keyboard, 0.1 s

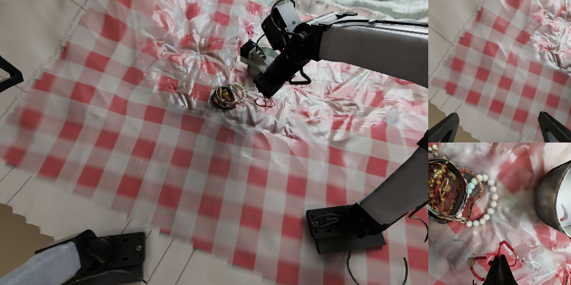R 166 494 350, -12 97 21, 69 -7 72, 1. L -320 239 175, -5 87 49, 99 -2 13, 92. Camera 554, 4 94 33, 100 -4 0

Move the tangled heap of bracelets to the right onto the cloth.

R> d13 f1 s4 e1 x1
